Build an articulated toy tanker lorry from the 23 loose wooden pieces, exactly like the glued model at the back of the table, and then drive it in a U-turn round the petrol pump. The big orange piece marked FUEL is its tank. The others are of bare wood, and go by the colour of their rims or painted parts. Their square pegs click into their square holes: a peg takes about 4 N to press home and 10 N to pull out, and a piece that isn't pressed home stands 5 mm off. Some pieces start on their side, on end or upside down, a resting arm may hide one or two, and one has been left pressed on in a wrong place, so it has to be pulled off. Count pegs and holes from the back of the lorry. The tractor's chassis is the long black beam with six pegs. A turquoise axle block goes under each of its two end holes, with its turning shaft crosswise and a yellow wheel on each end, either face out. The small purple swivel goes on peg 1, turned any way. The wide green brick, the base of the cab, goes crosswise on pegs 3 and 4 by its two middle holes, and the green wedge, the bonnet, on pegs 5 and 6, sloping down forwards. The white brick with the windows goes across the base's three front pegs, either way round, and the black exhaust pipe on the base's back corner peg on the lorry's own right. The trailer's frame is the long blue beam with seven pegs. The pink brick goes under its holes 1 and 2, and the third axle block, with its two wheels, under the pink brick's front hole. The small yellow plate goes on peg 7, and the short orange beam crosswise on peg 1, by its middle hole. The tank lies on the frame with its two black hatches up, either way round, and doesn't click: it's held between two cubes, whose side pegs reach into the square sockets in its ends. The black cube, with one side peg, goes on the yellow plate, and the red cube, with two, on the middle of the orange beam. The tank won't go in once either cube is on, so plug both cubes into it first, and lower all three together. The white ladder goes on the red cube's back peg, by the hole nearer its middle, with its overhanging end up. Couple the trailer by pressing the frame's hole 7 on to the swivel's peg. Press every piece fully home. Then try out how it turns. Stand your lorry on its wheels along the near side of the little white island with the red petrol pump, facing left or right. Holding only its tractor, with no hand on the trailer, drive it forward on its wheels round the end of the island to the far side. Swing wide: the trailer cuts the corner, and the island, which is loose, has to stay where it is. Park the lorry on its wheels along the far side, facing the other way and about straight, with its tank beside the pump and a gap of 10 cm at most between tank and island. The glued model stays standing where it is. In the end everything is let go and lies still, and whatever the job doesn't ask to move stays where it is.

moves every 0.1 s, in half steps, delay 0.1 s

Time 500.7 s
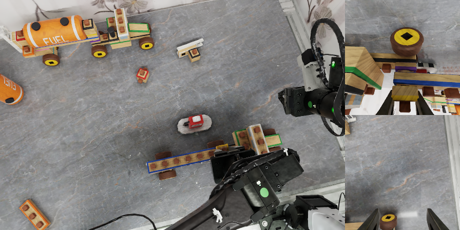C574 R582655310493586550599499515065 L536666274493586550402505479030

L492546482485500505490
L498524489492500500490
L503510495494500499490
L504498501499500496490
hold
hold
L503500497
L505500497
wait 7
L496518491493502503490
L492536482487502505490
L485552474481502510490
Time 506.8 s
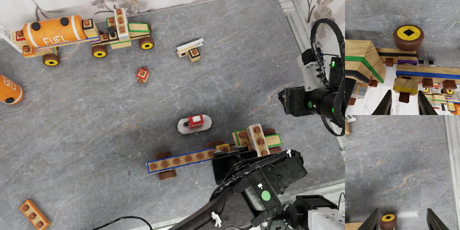C574 R582655310493586550599499515065 L536662273495586550402506479037

L498478491
L499486496
L498488498
L500486498
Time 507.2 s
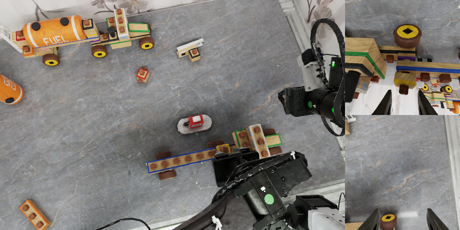C574 R582655310493586550599499515065 L536660272494587550402506479037

L502486498
L502488498
L502490498
L500496498
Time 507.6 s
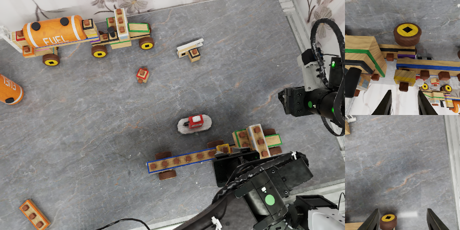C574 R582655310493586550599499515065 L536659272494586550402506479037

L500496498
L500496500
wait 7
R493490494498496498500 L493486496501494496500
R486482487497490497500 L487474493501490494500
R474474478493482494500 L463470492500482490500
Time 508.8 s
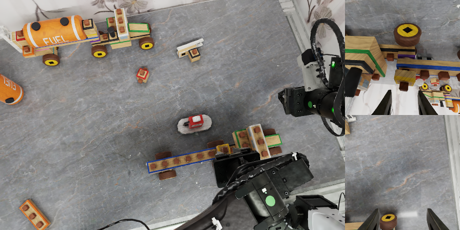C574 R582655310493587549599499515065 L536658272494586550403506478037

R462466469493474492500 L443474490499474487500
R450468458490464488460 L422486491497464485500
R447472450489458485460 L416498498496456481500
R450476448487454483460 L415508506495450476500
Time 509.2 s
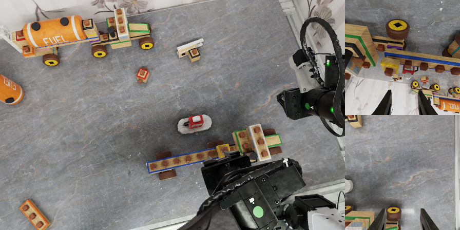C574 R576652307490589545596497527037 L527653269493587550406511468037

R454480447485452483474 L421512507495448474500
R458484448485450483484 L429512505496448471500
R458488448486448481500 L436512505497448469500
R460496448484448480500 L440512503497448469500
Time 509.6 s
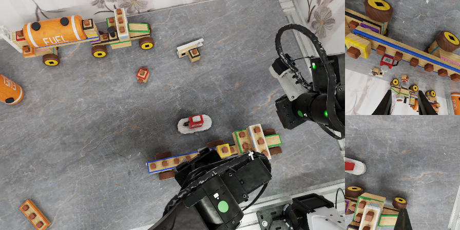C574 R568648301486591538587493549000 L513653269489588547418519445037

R460500450484448480500 L442512504498448469500
R463500453484448480500 L446514505498448469500
R463500453484448480500 L446514503498448471500
R463498453486448481500 L448514505498448471500
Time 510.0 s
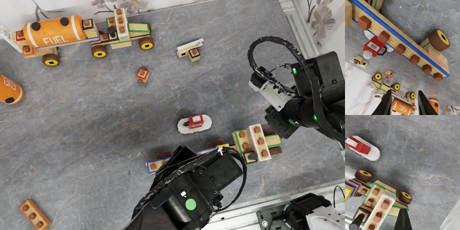C574 R560647295484595529571490570000 L502653269489589545438529427037

R463500453486448481500 L448514503498448471500
R465502452486448481500 L446516503498446469500
R467502454486448481500 L448514503500446469500
R467504452486448481500 L450514504500446469500
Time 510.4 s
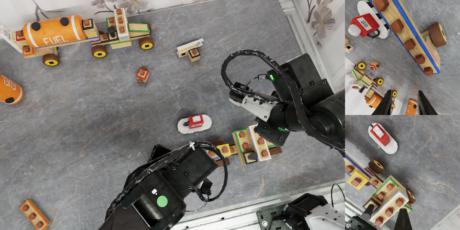C574 R553646290486597520549490586000 L492653269488590543462536415037

R465504452486448481500 L452514504500448471500
R464506449486448481500 L452514504500448471500
R463506451486448481500 L452514504502448472500
R479504463489464485500 L471514504501462478500
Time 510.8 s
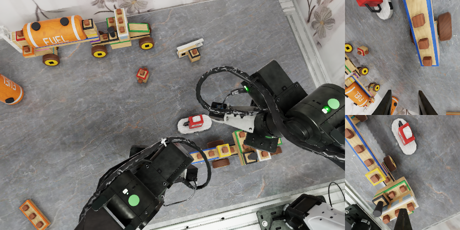C574 R545647285489599512525491596000 L482653269488590541490540409037

R485506466491468486500 L477514503500466480500
R489508467491472486500 L481514504500470480500
R483508466490470488500 L475516503500470482500
R487506473492476488500 L481512504501476484500
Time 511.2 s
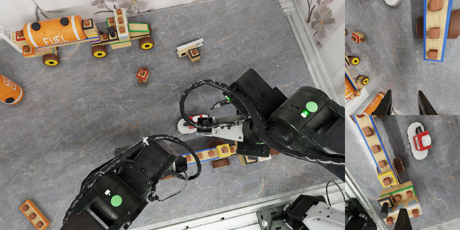C574 R541648281492599508509493599000 L477653269489591540508541409037

R493508476494482490500 L487512505501478486500
R496506479494484490500 L489512506501480486500
R496510479494484490500 L485514505501480488500
R496512481494484490500 L485514505501480488500
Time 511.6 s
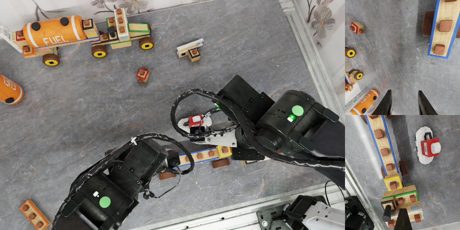C574 R538649279494600506501494600000 L473653269489591540520542411037

R494512480494484490500 L485512505501482488500
R494512480494484490500 L487512505501482488500
R497510483493488492500 L490512506500486490500
R503506486495492493500 L499512506500492492500
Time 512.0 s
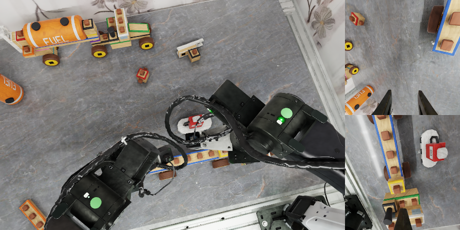C574 R536650277495600504495495600000 L470653269489591540528542414037

R504502489495494495500 L503514507499496494500
R504502489495494495500 L503514505499496494500
R504502489495494495500 L503514505499496494500
R504502489495496495500 L501512504499496494500
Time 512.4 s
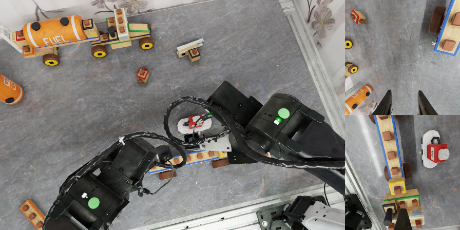C574 R536651277496600504493496600000 L470654269489591540531542414037

R504502489495496495500 L501510504
R504500493 L503506505
R503500495 L503502503
hold
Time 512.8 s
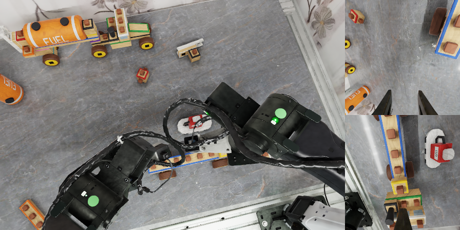C574 R537651276498600502492498600000 L470655269491591540533541415037

hold
R497514495500494498500 L482502500499486496500
R491528494498486498500 L463502500503472488500
R493540494498488498500 L447502499503460484500
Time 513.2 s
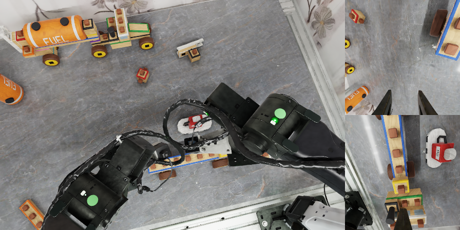C574 R536651275498600502490498599000 L469655270491591540536540416037

R496548499498492498500 L443498498506454481500
R498536502 L447496501507454477500
R495520505 L449498501507452477500
R495512505 L449498499507452477500
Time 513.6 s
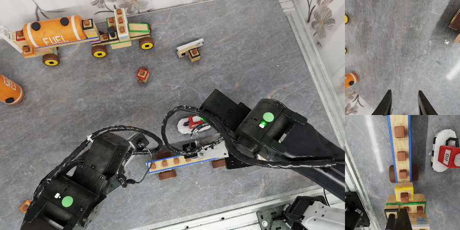C574 R536656274500600500486500599000 L459655270490591540559538428037

R497510503 L451498500509454477500
R500510502 L449498501509454477500
R500510500 L447498501509454477500
R500510500 L446498503511454478500
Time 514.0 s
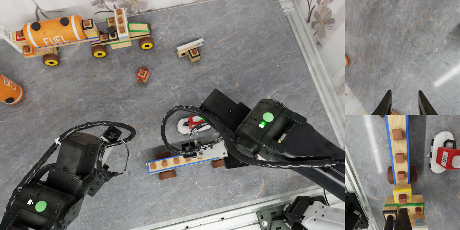C574 R536656275499600501485499599000 L449656269489591541579533448037

R500506500 L446498503511454478500
L444496502511454478500
L443496506511454478500
L440496505513454478500
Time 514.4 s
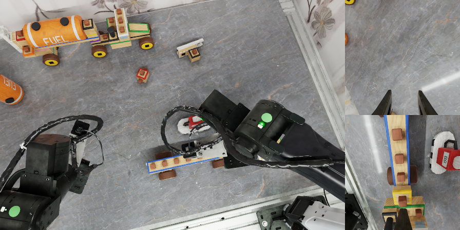C574 R535657275499600501485499599000 L439656269488590542592526472037

L438496505513456478500
L434496504513456478500
L433494506515456479500
L433496506515460479500
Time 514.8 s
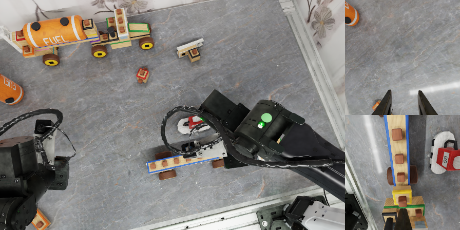C574 R535657275499600501485499599000 L427655268486589543599516499037

L437496507514466481500
L456494507511476486500
L467494509510484490500
L473496511508488491500
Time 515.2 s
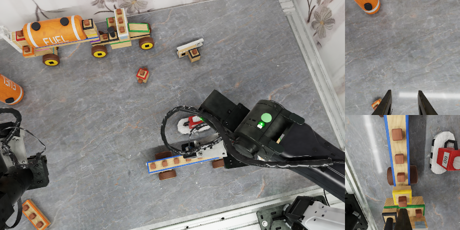C574 R535657275499600501485499599000 L416655268484588545598507520037

L470498508506488493500
L474498509506490493500
L479498510503494495500
L483498513505496495500
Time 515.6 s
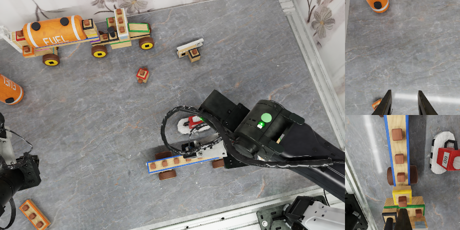C574 R535657275499600501485499599000 L411655267484587546596503528037

L483496513505496497500
L481494512505496497500
L481494512
L485494513502498498500
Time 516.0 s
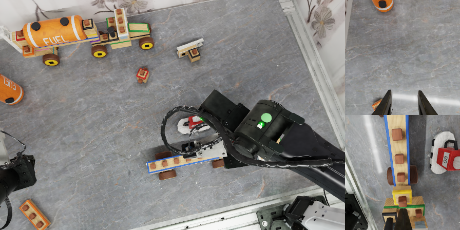C574 R535657275499600501485499599000 L409656267484587546595500531037

L491492514
L495488515
L495488515
L495488515
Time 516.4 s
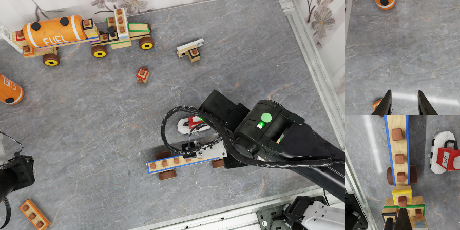C574 R535657275499600501485499599000 L408656267485588546595499532037

L495486515
L495488513
L496492509
L497498503
L500500502
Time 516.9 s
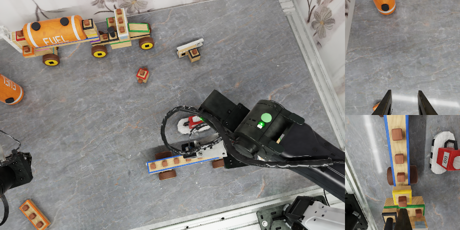C574 R535657275499600501485499599000 L407655269485587547595499532037

hold
hold
hold
hold
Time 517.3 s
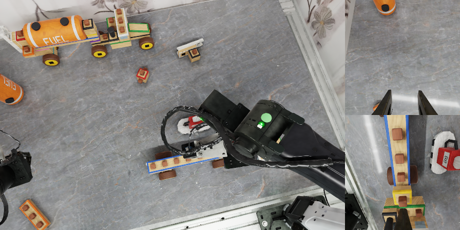C574 R536657275499600501485499599000 L407655269484587547595499532037

hold
R502506500
R502512500
R500514500
R495512505
R492510509
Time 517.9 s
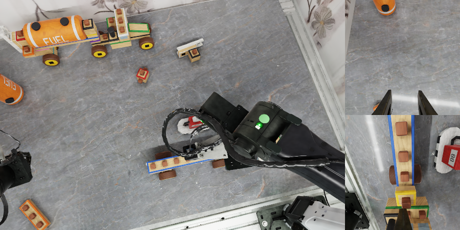C574 R537659274501600499485501599000 L407655269484587547595500532037

R490506508
R492504509
R492500509
R492500507
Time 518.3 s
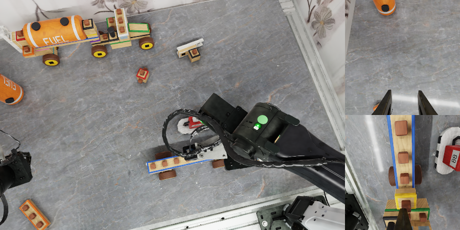C574 R537660274501600499485501599000 L407655269484587547595500532037

R492498507
R492498507
R492498507
R495498505
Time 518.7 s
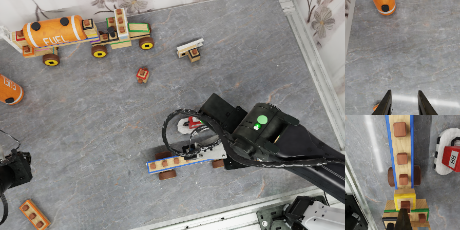C574 R536661274500600500485500599000 L407655269484587547595500532037

R497498503
hold
hold
R502506498498500498500
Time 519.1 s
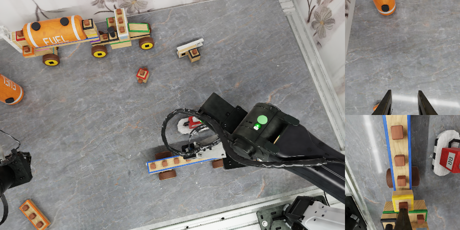C574 R536661275499600501485499599000 L407655269484587547595500532037

R505512497
R507518495497500495500
R508522493495500495500
R510524492493500492500
R512528490492500490500
R513530488492500490500
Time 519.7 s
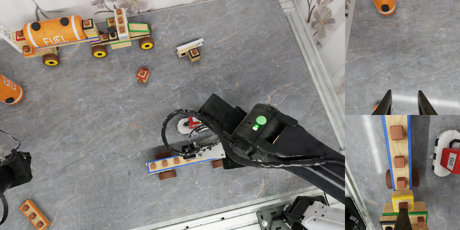C574 R536662275500600501485499599000 L407655269484587547595500532037

R513530488492500490500
R513530488492500490500
R515530489492500490500
R510518492493500492500
R507508495497500495500
R504496499498500498500
R500486500500500500500
R500472500
R500456500
R500446500500500500530
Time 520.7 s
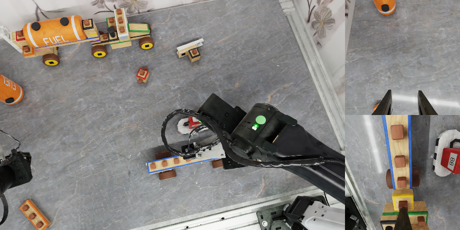C574 R535661275499600501485499599000 L407655269485587547595500532037

R504446499500500500530
R508464493498500498520
R510478492
R510488494
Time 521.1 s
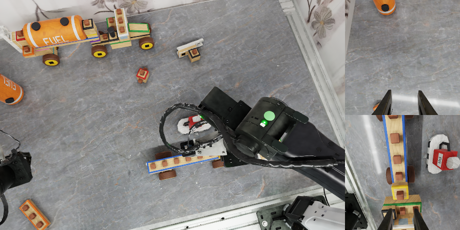C574 R535654276498600502485498599029 L407655269485587547595500532037

R507488495
R502488498
R502488498
R502490500
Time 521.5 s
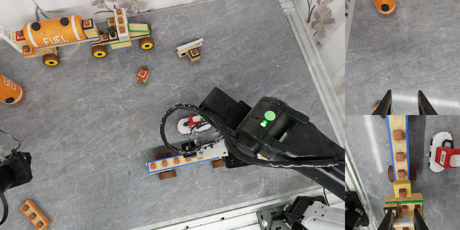C574 R535654275499600501485499599029 L407655269485587547595500532037

R502494498
hold
hold
hold
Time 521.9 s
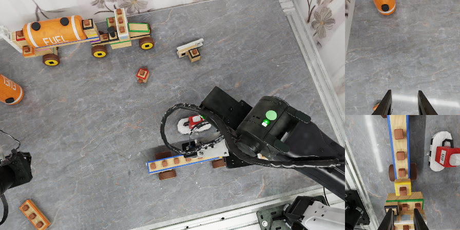C574 R536653275500600501485499599029 L407655269485587547595500532037

hold
R498498502500500500520
R498498502500500500520
R500498500500500500511
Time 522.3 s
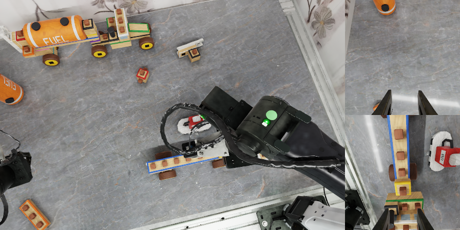C574 R536653275500600501485499599043 L407655269485587547595500532037

R500502500
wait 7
R502488500500504500500 L499508487500498500500
R504474501502508502500 L497516475498494500500
R514460511503518505500 L496530452495488497500
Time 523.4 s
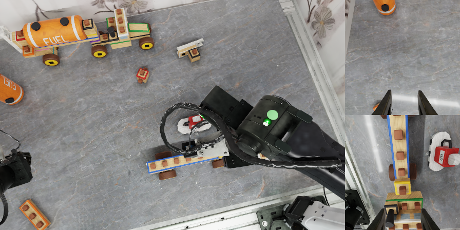C574 R536652275500600501485499599049 L407655269485587547595500532037

R524454520505528507500 L492542431491480496500
R539460527506536510500 L491548416487474493514
R548466533508542512500 L495552411486468491514
R538474524508534512500 L498544426488472491508
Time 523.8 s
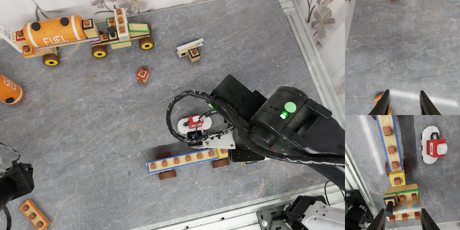C574 R539647278497600503497496600049 L406660260482589543592499540046

R536484524508534512500 L498544422486470491500
R535490526507538514500 L497544418484468490500
R528496522506532511500 L498540426486472491500
R529498527507538514500 L501542420484470490500
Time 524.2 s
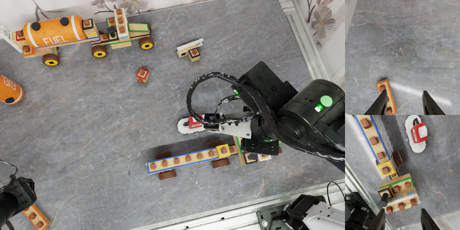C574 R546644282494600508516493599049 L405665250480592535585498553050

R528498531509540516500 L500544414484468488500
R519500525507532516500 L503538429486474491500
R522498529509536516500 L505542429486476491500
R522500531510540519500 L505546431488480491500
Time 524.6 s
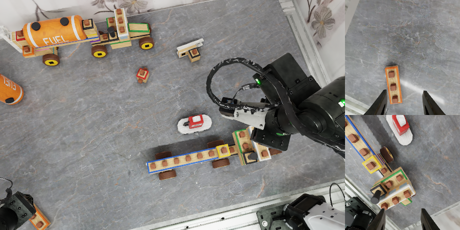C574 R553644286493599512534491594049 L403669240479594527577499564050

R529502537512546521500 L502558435488480491500
R532500542514550521500 L505562448490484492500
R530500543518550522500 L506556473493492494500
R527502545517550524500 L501548488
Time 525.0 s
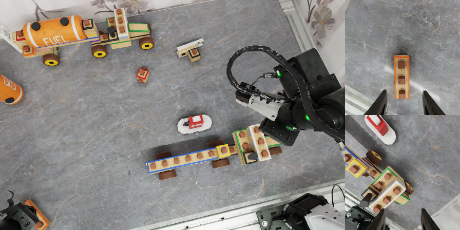C574 R559644290491598518554490583049 L403676232481596519570499572050

R531504546517552524500 L497532495
R530502549519552525500 L497520497
R530502551520552523500 L497514495
R531502554522550523500 L501514494
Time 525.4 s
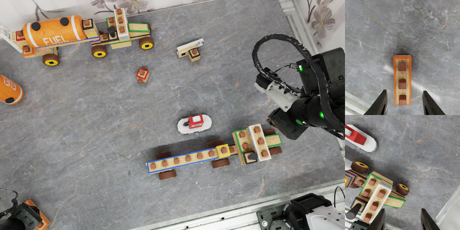C574 R566646295490596526575490566049 L403679232481596519569499572050

R535504557524550523500 L504514491
R538506559524550523500 L504514489
R536508559524548522500 L504512491
R533508558524544522500 L501506494
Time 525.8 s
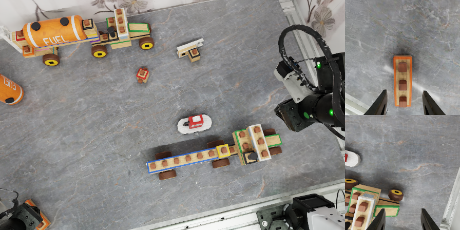C574 R574649300491593534590492544049 L403681231482596519569499572050

R520504549523532517500
R517502545521526515500
R514500542520520512500
R514502538520518512500
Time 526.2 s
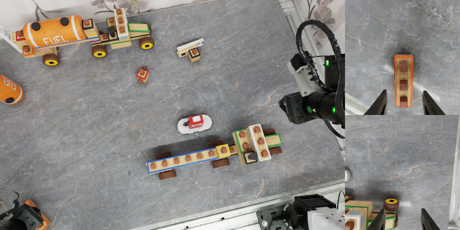C574 R578652304493591540596495528049 L403681231482597518569499573050

R513502534518516510500
R508502530516514510500
R506500530515512507500
R506500528515510507500
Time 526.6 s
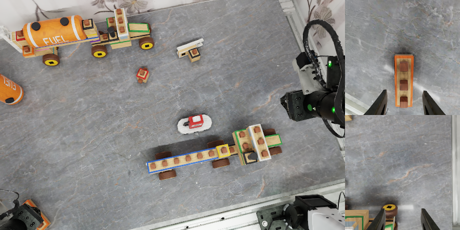C574 R581654306494590544598497521049 L403681231481597518569499573050

R509504526515510507500
R509506524513510507500
R505502524511508506500
R501494523511504506500
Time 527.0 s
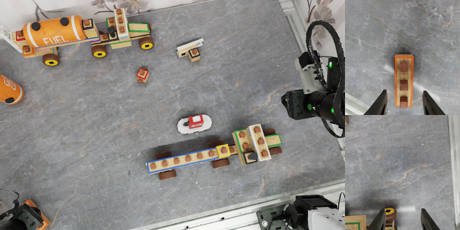C574 R582656308495589545599497517049 L403681231481597518569499573050

R500494520511504504500
R498496518509502504500
R499496516509502504500
R499496516509502504500
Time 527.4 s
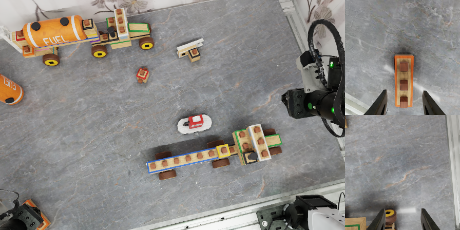C574 R582656308495588547599498516049 L403681231481597518569499573050

R499498512507502504500
R500496510505502503500
R501496506
R500496502
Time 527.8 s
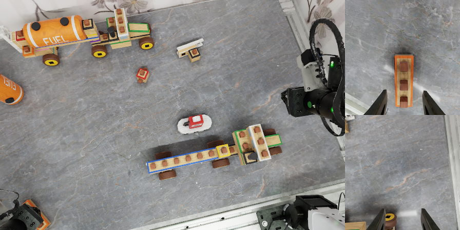C574 R582656310494587549599499515049 L403681231481597518569499573050

hold
hold
hold
L498514500
L498524502
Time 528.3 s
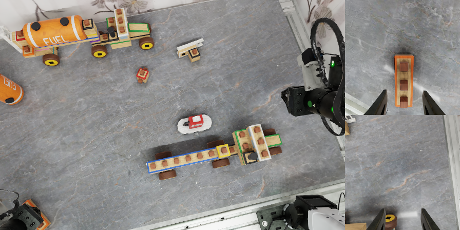C574 R582655310494586550599499514049 L403681231481597518569499573050

L497526503
L494524507
L490518510
L490518508
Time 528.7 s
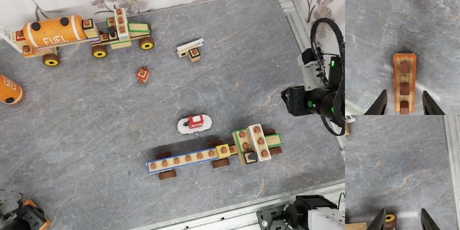C574 R582655310494586550599499514049 L404685230482597517568499573050

L490518508
L492518509
L492518509
L494514509
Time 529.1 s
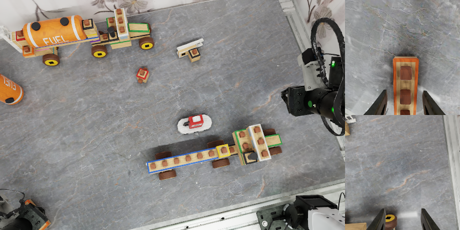C574 R582655310494586550599499514049 L403688230482597517568499573050

L494508507
L494504507
L497502505
L497502503
